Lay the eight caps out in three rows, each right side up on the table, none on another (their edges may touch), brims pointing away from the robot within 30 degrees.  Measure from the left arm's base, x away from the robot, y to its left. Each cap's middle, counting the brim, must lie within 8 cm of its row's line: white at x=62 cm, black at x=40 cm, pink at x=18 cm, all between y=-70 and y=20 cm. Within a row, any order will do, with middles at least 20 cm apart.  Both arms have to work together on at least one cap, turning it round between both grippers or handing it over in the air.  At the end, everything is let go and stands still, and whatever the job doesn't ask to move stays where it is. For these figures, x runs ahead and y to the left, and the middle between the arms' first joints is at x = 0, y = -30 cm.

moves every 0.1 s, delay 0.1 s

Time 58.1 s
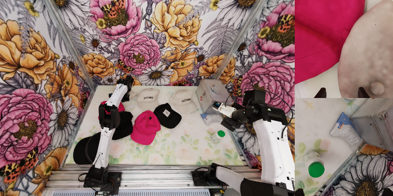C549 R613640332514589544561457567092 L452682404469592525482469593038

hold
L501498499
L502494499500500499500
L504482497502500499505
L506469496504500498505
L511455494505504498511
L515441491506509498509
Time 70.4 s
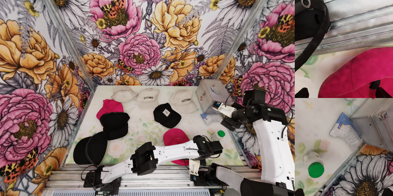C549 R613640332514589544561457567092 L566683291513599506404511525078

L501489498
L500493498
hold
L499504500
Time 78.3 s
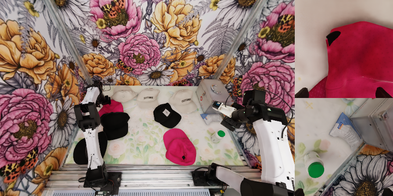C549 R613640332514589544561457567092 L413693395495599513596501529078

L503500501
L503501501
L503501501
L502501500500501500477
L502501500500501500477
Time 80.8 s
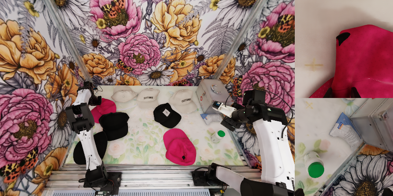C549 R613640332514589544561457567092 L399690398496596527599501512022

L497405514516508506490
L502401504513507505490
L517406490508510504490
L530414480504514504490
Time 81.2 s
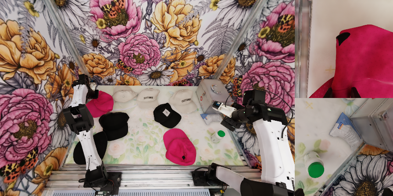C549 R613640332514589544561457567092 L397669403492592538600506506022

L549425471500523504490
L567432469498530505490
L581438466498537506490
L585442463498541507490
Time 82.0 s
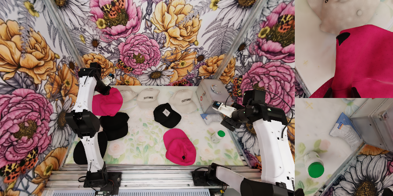C549 R613640332514589544561457567092 L437645383505596529582513444022

L569482435496543505490
L568483435497544504490
L566486435497545503490
L564489435497545502490
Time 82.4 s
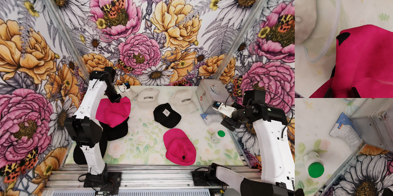C549 R613640332514589544561457567092 L459644364509598518549511414022

L558500435497544502490
L554510434497543501490
L547522435498541500490
L545528440500539499490
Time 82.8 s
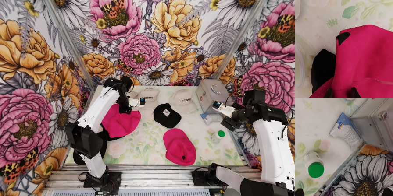C549 R613640332514589544561457567092 L474649346510599506511504401022

L543533445502538497490
L545534448502538496490
L546535449503539495490
L547535450502540494490
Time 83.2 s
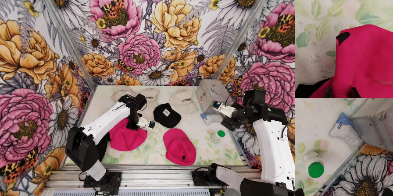C549 R613640332514589544561457567092 L488667324506600495466498406022

L545536452502539494490
L543536456501536494490
L535537466501529494490
L528540475500522495490
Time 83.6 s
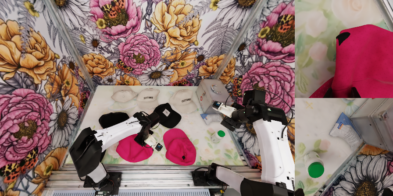C549 R613640332514589544561457567092 L499679310504600493436497423022

L518534487500513496490
L513526495500507495490
L511514499500504495490
L508507498500503495490
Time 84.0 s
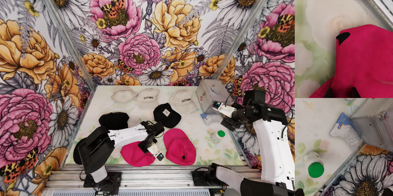C549 R613640332514589544561457567092 L503691306504600492426498432022

L506504498499502497490
L504503498
L503503498500501498530
L503502498500501499530
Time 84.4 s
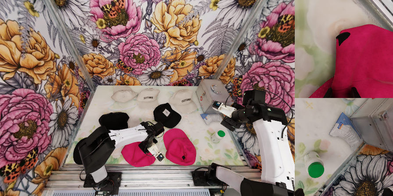C549 R613640332514589544561457567092 L504692306506599492426499433026

L502502498500501499525
L501499497
L501498497
L500498497
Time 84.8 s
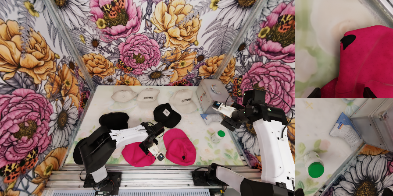C549 R613640332514589544561457567092 L505693306507599492426500433050

L500498497
L499498498
L499498498
L499498498
L499498498
L499498498
L499498499
hold
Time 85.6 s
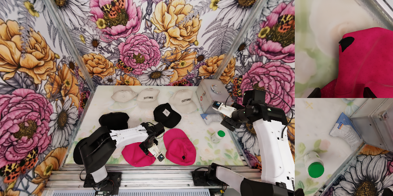C549 R613640332514589544561457567092 L504693306507599492425500434050

hold
hold
hold
hold
hold
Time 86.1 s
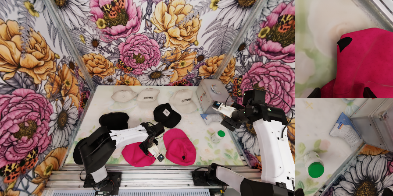C549 R613640332514589544561457567092 L504692305507599492425500434050

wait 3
R494502502500498499500 L500497500
R487504505501495499500 L500493501
R472511511502489496500 L499481501
R459517517503483494500 L500469503
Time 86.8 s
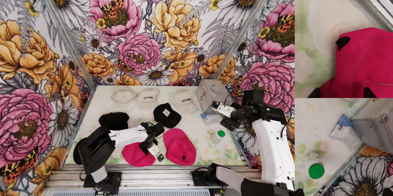C549 R609641334512589545557457570092 L503691305506599491425499434050

R445521524506479492492 L500451506
R440520530509479491492 L500439507
R436520535512480492491 L489436512502494498509
R436519538514483493495 L477439517503489498509
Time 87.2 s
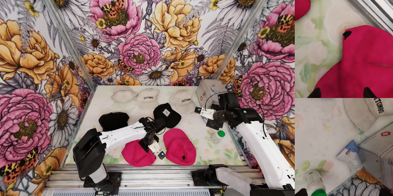C549 R588650340505587549529451583083 L506674307511599494425504434054

R435521541515487494493 L460448528506478497512
R434521543516489495500 L452455538509471495508
R433520543517492497494 L445462548513464494513
R432517543518494499500 L443466555516460493510
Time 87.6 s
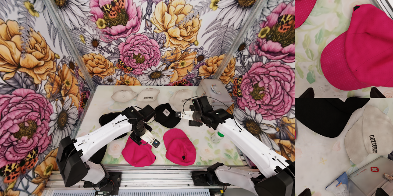C549 R566659350500582557507443582075 L492658317519598506445515418070

R430516543519496500493 L442470557517458493514
R429516543519498502495 L443473560518457493509
R429515542519500503493 L450474558519461494511
R428510543520501505500 L456475556519465494507
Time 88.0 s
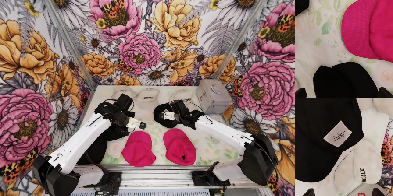C549 R544671360498576565496435576066 L472649332518594528485531406087

R425504545521503507494 L468479546516473496506
R424502545521504508500 L476482539514479496500
R431502540519506508494 L487486528511487498500
R439502535517506508500 L493488522509491498500
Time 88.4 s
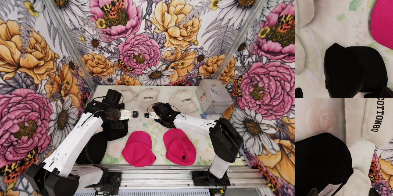C549 R523677371496567574495426567060 L464646340514591539505539408092

R457499526514506507500 L497490518508494499500
R470496520512506506500 L497490516507495499500
R484493513509506505500 L497491516507495499500
R491492509507505505500 L497491515506496499500
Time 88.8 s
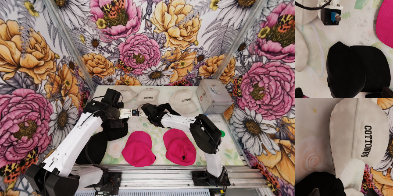C549 R509680379495560580497420560057 L464645341513590541508541409092

R495493505505504504500 L498492513506496500500
R496495504504503504500 L499493510504498500500
R496496503503503504500 L500495507503499500500
R495496503503503504500 L501497504
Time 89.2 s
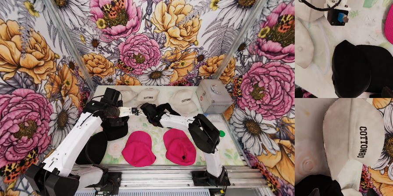C549 R509679380496557582500418557057 L463643344512588547511546412092

R496497503503502503500
R496498502
hold
hold
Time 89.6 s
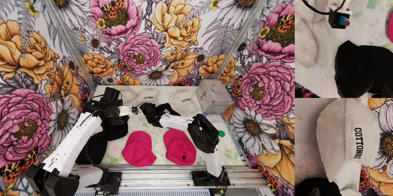C549 R507678381496555583503417555057 L463643345512587547511546412092

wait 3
R500503501
R499507503
R498515507499499500500
R497521510499499501500
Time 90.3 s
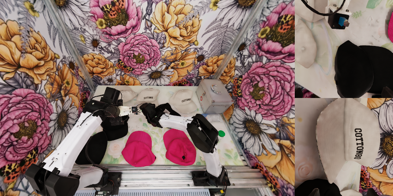C549 R507680381496555583503417555057 L463643345512587547511546412092

R497525514
R496526516499498502500
R497520521499499502500
R498515523
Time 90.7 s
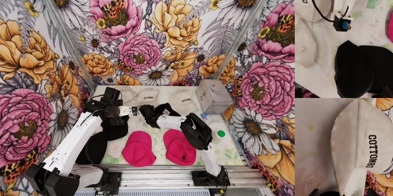C549 R505689385496556583504417556057 L463643345512587547511546412092

R496509525
R496508524
R497509523499497500500
R499510521499497499500
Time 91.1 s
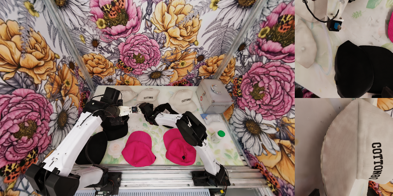C549 R504691392495555583506417555057 L463643345512587547511546412092

R500509517499497499500
R500507512499497499500
R500505507499497499500
R500503504499497499500
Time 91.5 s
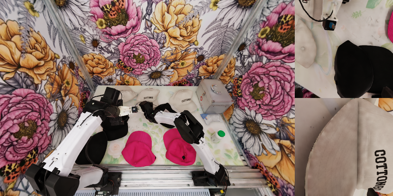C549 R503693396495555583506417555057 L463643345512587547511546412092

R501497504501497498490
R502492504503498498490
R502488505505498498484
R503484506507498498489
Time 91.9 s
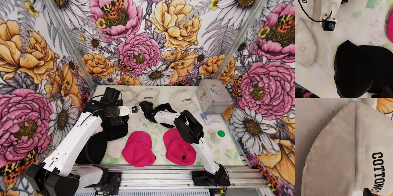C549 R503692397494554584506416554045 L463643345512588547511546412092

R504482505508499498485
R505480504509499498490
R506479504509499498485
R506475504509499498490
